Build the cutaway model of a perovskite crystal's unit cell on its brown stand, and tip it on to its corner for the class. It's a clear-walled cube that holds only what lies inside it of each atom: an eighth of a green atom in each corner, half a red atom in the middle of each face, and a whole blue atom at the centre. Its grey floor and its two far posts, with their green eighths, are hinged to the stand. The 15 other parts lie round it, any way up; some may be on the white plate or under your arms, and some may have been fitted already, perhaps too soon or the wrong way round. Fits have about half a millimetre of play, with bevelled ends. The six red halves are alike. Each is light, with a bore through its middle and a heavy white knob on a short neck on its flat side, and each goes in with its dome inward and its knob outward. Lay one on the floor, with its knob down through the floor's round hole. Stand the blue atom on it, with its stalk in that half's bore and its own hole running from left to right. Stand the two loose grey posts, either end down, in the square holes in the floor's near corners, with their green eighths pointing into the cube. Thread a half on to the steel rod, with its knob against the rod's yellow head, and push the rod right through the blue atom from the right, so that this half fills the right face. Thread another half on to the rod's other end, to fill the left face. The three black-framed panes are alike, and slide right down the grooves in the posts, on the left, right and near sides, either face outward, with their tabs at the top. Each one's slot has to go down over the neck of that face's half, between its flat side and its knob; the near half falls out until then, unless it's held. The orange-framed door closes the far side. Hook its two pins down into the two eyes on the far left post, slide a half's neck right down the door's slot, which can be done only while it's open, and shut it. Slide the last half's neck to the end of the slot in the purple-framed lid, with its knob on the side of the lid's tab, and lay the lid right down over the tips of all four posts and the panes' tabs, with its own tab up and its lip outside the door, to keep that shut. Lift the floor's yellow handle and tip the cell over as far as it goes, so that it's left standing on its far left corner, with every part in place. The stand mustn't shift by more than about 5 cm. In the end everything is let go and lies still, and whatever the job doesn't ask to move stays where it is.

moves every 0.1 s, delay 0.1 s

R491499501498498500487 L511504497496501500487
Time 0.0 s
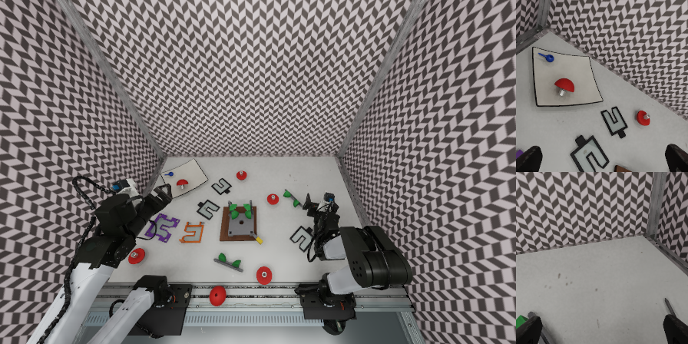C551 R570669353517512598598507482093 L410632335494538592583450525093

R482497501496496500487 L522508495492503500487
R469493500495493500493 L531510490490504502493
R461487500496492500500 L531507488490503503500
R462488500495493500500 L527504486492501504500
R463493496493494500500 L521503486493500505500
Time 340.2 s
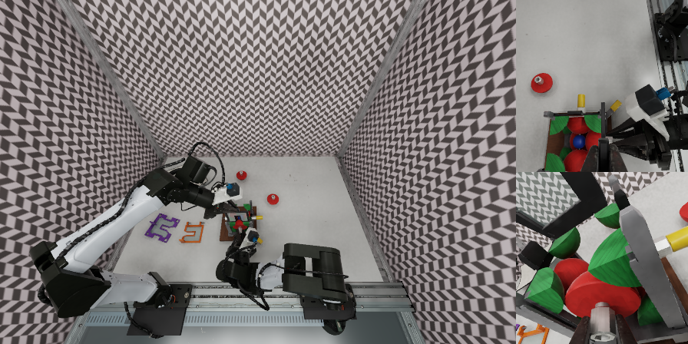C551 R481676315486519597586551502018 L482635316573568501501501400007

R500503499
R500503499
R500503499
R500502499
hold
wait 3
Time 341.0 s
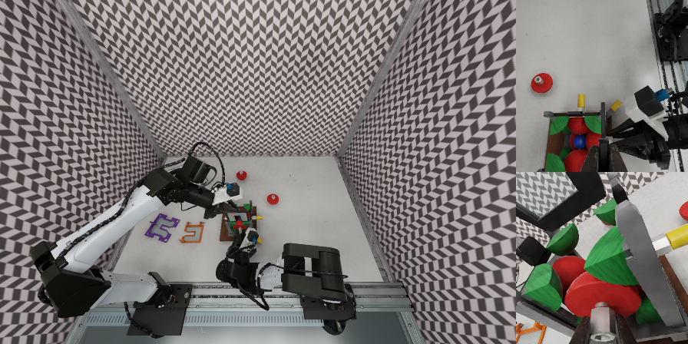C551 R481677315486520597587550502018 L482635316573568501501501400007

hold
L501500500499500502493
L501501499499500503493
L501505499499500503493
L499507499
L499509498
L500512498
L500513498
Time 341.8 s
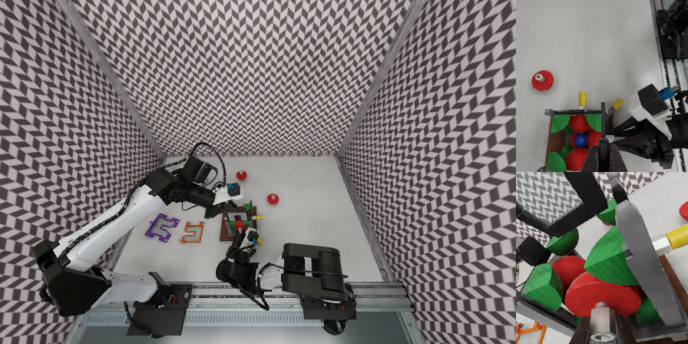C551 R481677315486520597587550502018 L482637317572570501502500400007

L500511499
L501508499
L501504499
hold
hold
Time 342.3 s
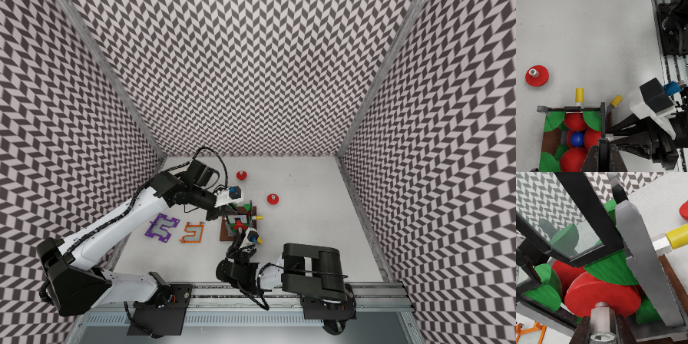C551 R481677315486520597586550502018 L482640317571570501502499400007

hold
L500500498
L500500498
L500499498
L500499498
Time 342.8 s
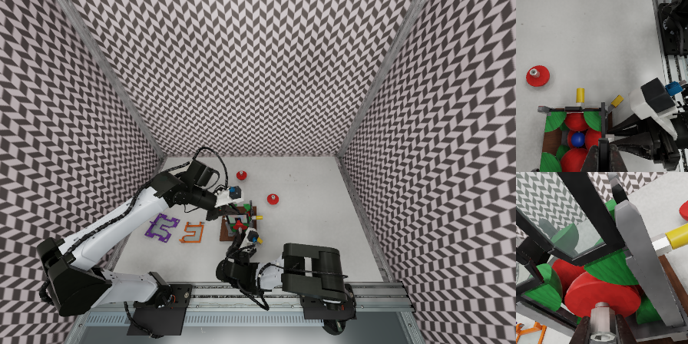C551 R481677315486520597586550502018 L482641317571570501502500400007

L500498498
L500498498
L500498499
hold
hold
hold
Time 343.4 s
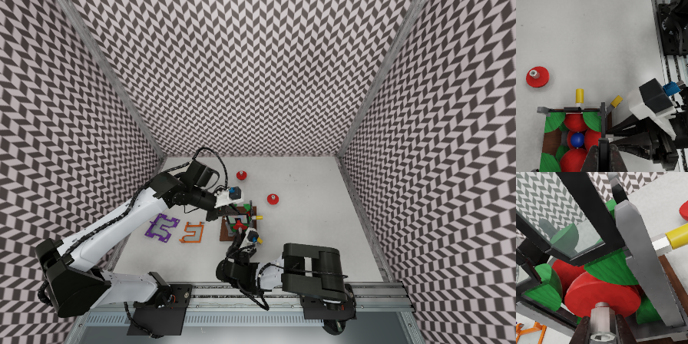C551 R481677315486520597587550502018 L482640317572570501502500400007

hold
L500501500
L500503500
L500506500
L500507500
L501507500
L501509501
L501512501
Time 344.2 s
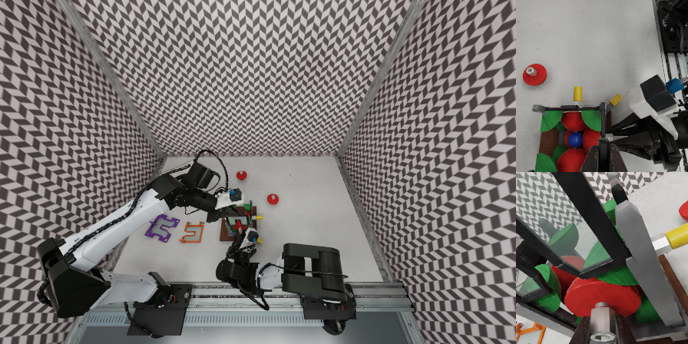C551 R481677315486520597587550502018 L482643316571570501502500400007

L501514501
L501514501
L501514502
L501514502
L501515501
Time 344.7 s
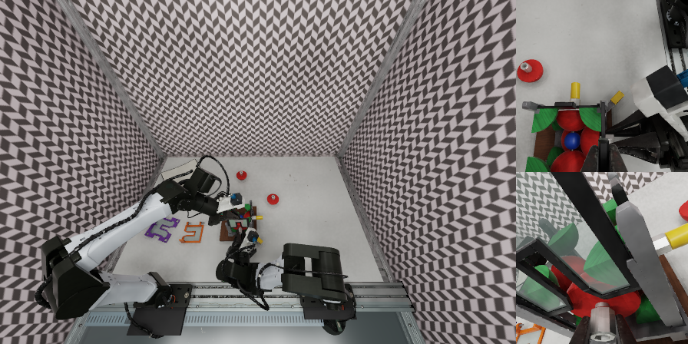C551 R481677315486520597587550502018 L482650316571570501502500400007

L501515501
L501515501
L500515501
L500515501
L500516501
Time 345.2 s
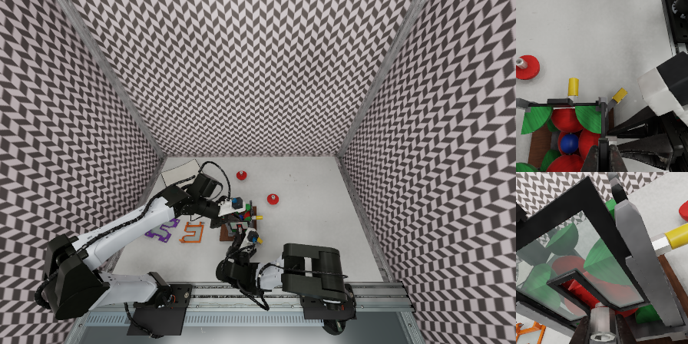C551 R481677315486520597587549502018 L482656317571570502502501400007

L500511500
L500511500
L500511500
L500512501
L500512501
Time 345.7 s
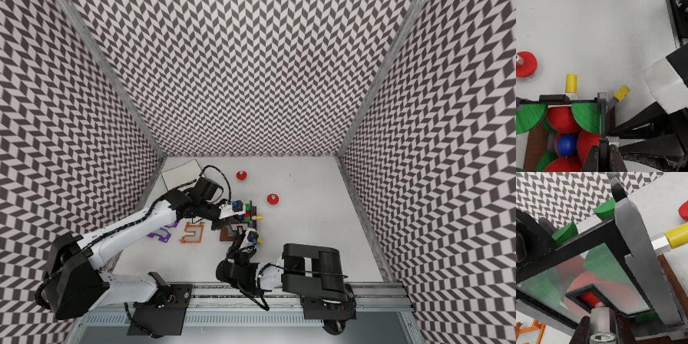C551 R481677315486520597587549502018 L482659316571570502502502400007

L500513501
L500514501499499500493
L500514501
L500511501
L500507501
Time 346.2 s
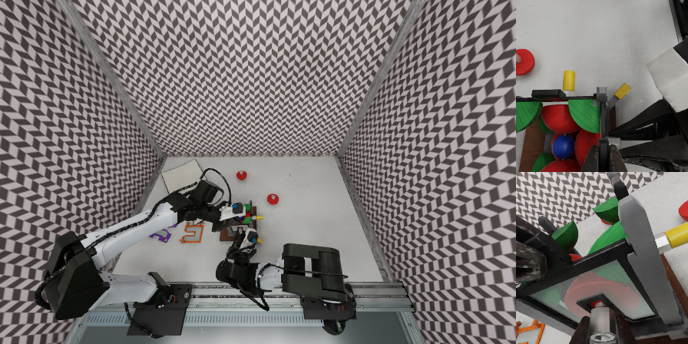C551 R481678315486520597587549502018 L482662316572570503502502400007

L500506501
L500506501
L500505501
L500505501
L500504501
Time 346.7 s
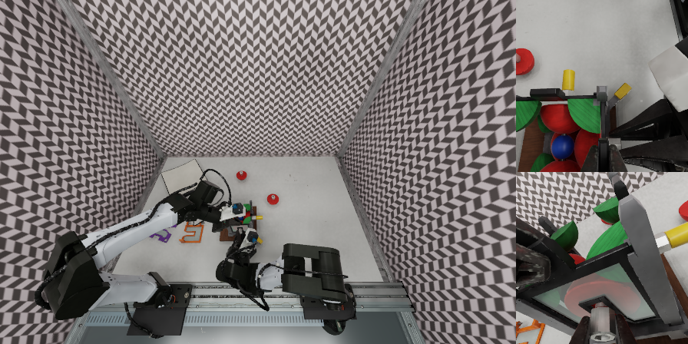C551 R481678315486520597587549502018 L482663316572569503502502400007

L500504501
L500504501
L500502500
hold
hold
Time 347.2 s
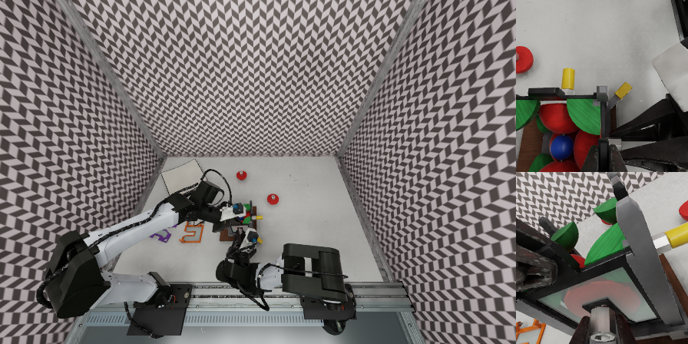C551 R481677315486520597587549502018 L482664317572570503502501400007

R500499500500500501514
R500499500500500501513
R500500500500500500510
hold
R500502498
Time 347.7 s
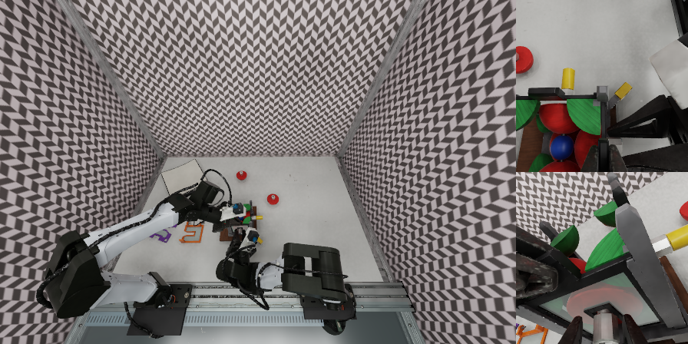C551 R481677316486519597586551502030 L482664317572570503502501400007

R500502498
R500502498
R500502499
hold
hold
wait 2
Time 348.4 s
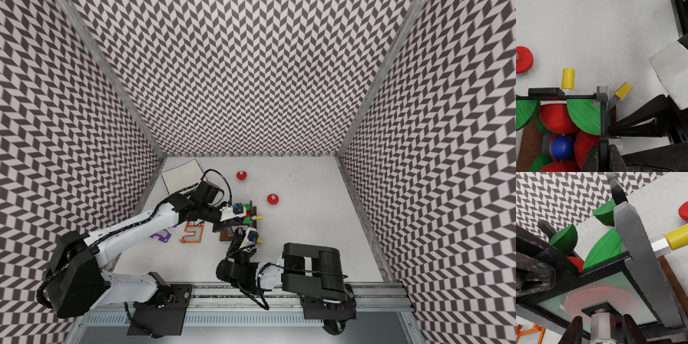C551 R481677316487520597587550502030 L482664317572570503502501400007

L500501500500501501514
L500500500500501501513
L500500500500500501511
L500496500
L499494500
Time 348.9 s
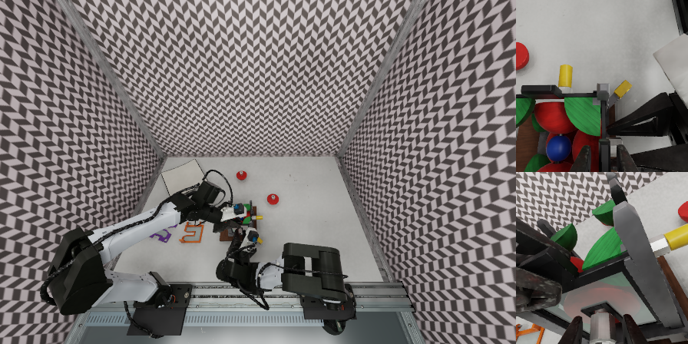C551 R481677316487520597587550502030 L482665317571571501502500400019

L499494500
L500494500
L500494501
L500494501
L500495501
L501497501
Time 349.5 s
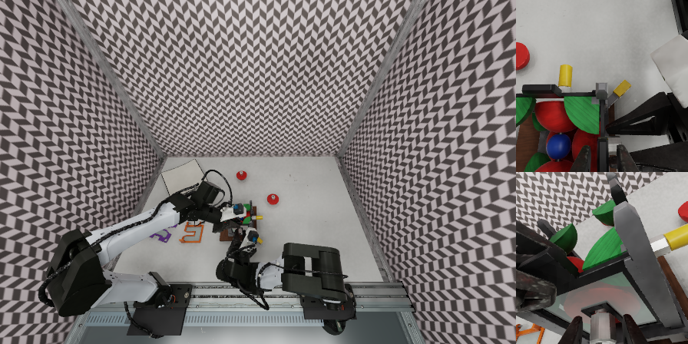C551 R481677316487520597587550502030 L482664316571571502502500400019

L501498501
hold
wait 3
R501499492 L495495500500500500505
R501497484 L489490501500500500505
R503495477 L484485501
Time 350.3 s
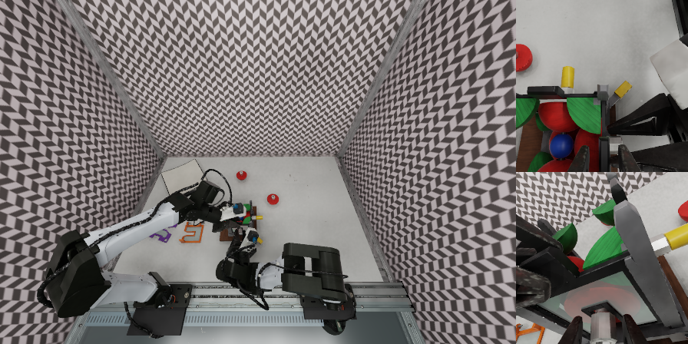C551 R481678314486521597587549502030 L481663316571571502502501400024

R505493475500500501500 L481483500
R508492477 L481484497
R510494479 L482485494497502499500
R510496486502502498500 L481487493493498499500
R510498493502503498500 L479487493489494500500
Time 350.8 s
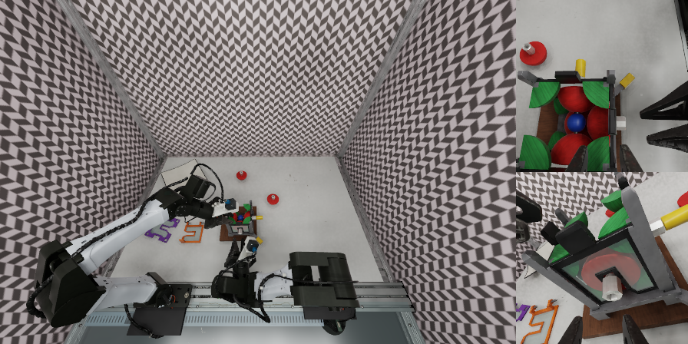C551 R480675305483521596586552504030 L475657318570571506505504400024

R510499499502503498500 L475488493485488501500
R508498500502502498500 L473488494482484501500
R505497500 L473493494479480501500
R505497500 L475496494478479501500
R505497500 L476501495478477501500
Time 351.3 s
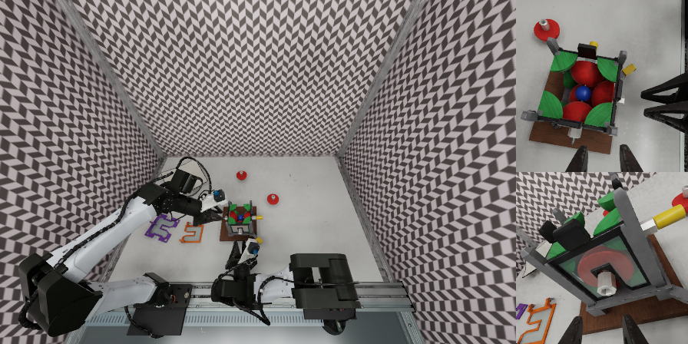C551 R481676305485521597586551503030 L465651319567574509522491403024

R504498500 L477502497478476501500
R503500499 L477504499479476501500
R502502499 L477505500480475502500
R502503499 L478507501481475502500
R502503500 L479508500481475502500
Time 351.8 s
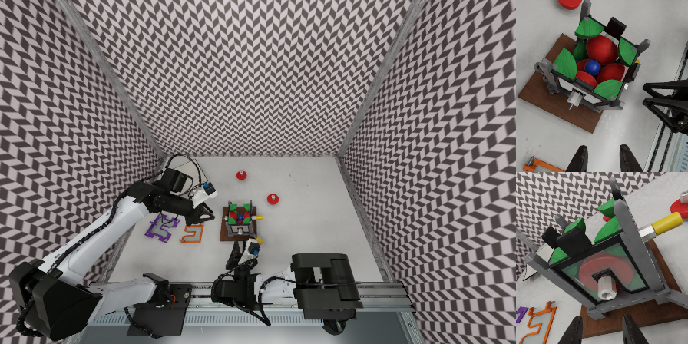C551 R482674305486520597586550503030 L456651319563577511551470419024

R501502500 L479509500482475502500
L479511500481475503500
L479513499481475503500
L478514499481475503500
L484512498485482502500
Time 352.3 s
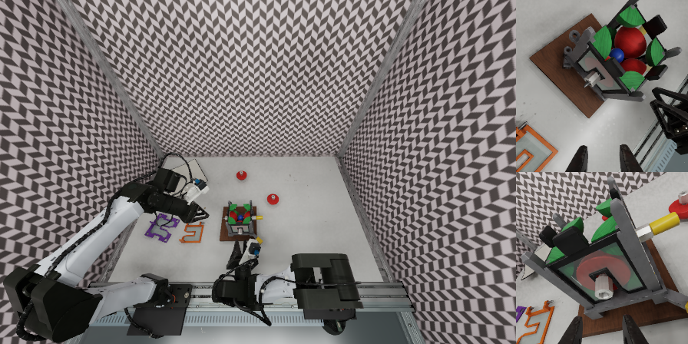C551 R482675305486520597587550503030 L450653321558580515570460441024

L485513497486483502500
L486514496487484501500
L486514496487484501500
L489514495489488501500
L490514494489489502500
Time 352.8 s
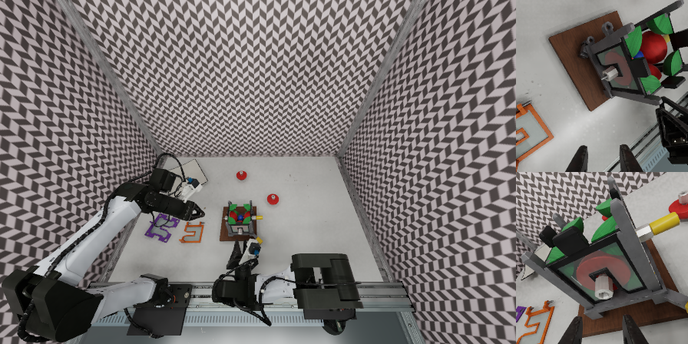C551 R482675305486520597587550503030 L446654322554582517581455462024

L489514494488488502500
L487515494488487502500
L487516494487486502500
L490515493489490501500
L492514493491493501500
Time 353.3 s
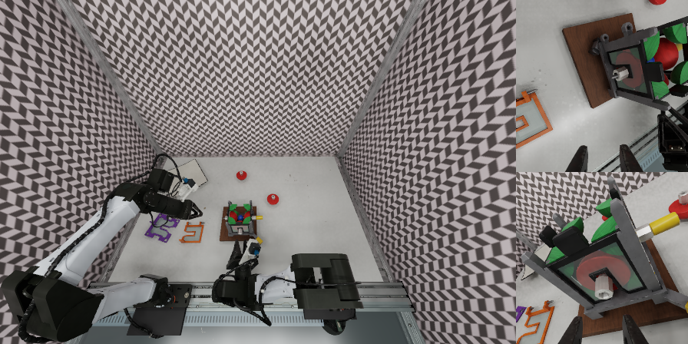C551 R482675305486520597587550503030 L443655322552584518585453474024

L494513492492496501500
L495512493493497501500
L496512493493497501500
L496512493494497501500
L497511494495498501500
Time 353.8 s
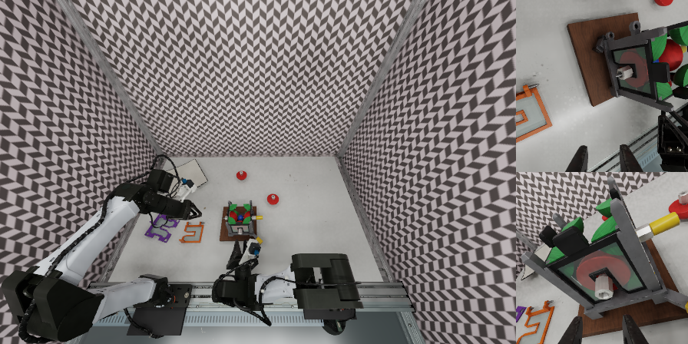C551 R482675305486520597587550503030 L442656321551585516586453479024

L498507496496499501500
L499503499
hold
hold
hold
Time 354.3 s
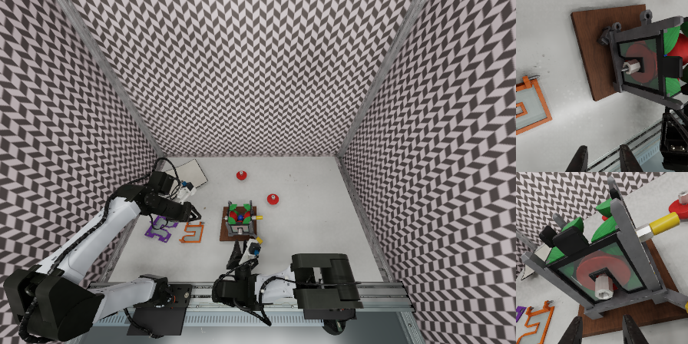C551 R482675305486520597587550503030 L442658320550585514586453482024

hold
L494502501497493500500
L489505500493486501500
L485507500490481501500
L484510498487478501500
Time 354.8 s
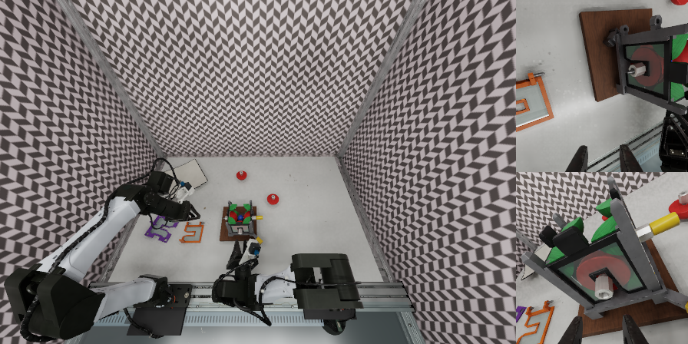C551 R482675305486520597587550503030 L439659321548586515588453493024

L483511496486477501500
L483512495486476501500
L484512495486476501500
L484512494486476501500
L484512494486475502500
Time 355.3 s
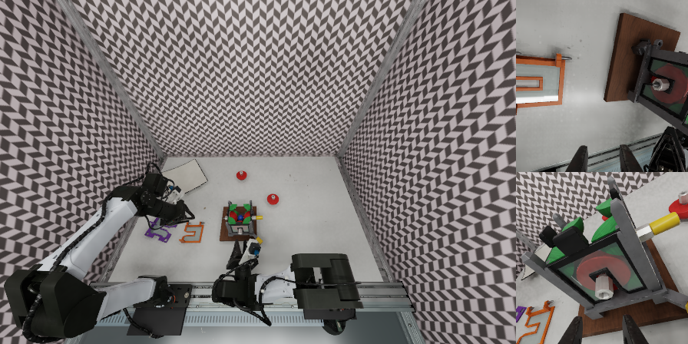C551 R482675305486520597587550503030 L432662321543589515585455526024

L483512493486475502500
L483512493486475502500
L483512493486475501500
L484513492486475501500
L485513491486475501500
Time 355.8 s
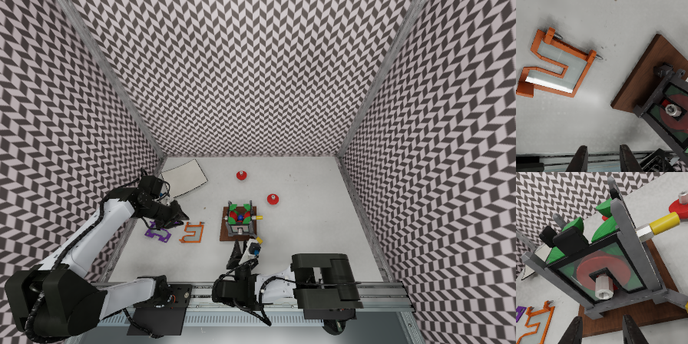C551 R482675305486520597587550503030 L426666320536592514573462557024

L485513490486475501500
L485513490487475501500
L485514489487474501500
L485514489487474502500
L485513490487474502500
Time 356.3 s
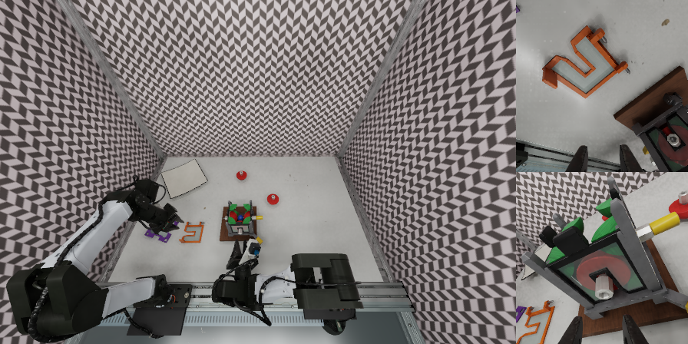C551 R482675305486520597587550503030 L420670317531594511551473582024

L485513491488474502500
L486516490488474501500
L487517490488475501500
L488519491489476501500
L490519492490477502500
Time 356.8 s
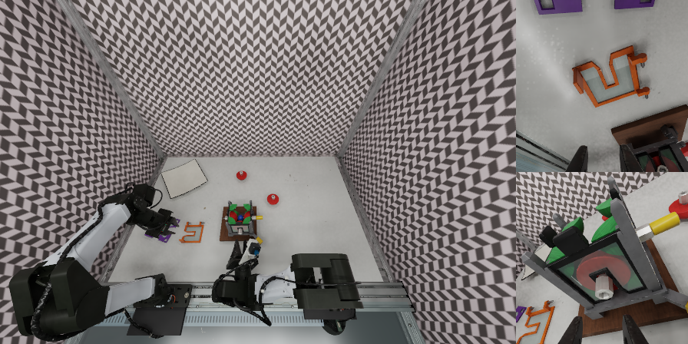C551 R482675305486520597587550503030 L415675315528596507526485595024

L493515494493482502500
L495513495494487501500
L496512495495490501500
L497512494495491500500
L498512492495493500500
